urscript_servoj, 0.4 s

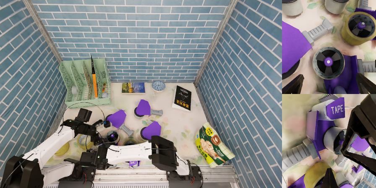R joints 88 120 97 -62 36 -6, 117 111 104, 58 5 -81, 81 1 59, 0. L joints -14 66 38 -42 35 56, 198 154 103, 13 -62 -77, -97 -23 2, 90. Camera -124 -48 880, 64 -1 -77, -1 -100 1
servoj([1.5279, 2.0993, 1.7004, -1.0852, 0.6319, -0.1031]) # right
rq_move(255) # right
servoj([-0.2459, 1.1444, 0.6646, -0.7367, 0.6124, 0.9783]) # left
rq_move(3) # left

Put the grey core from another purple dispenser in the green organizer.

servoj([1.5295, 2.1274, 1.6867, -1.0570, 0.6284, -0.1009]) # right
servoj([-0.2722, 1.1816, 0.6151, -0.6347, 0.6002, 0.9473]) # left
rq_move(0) # left
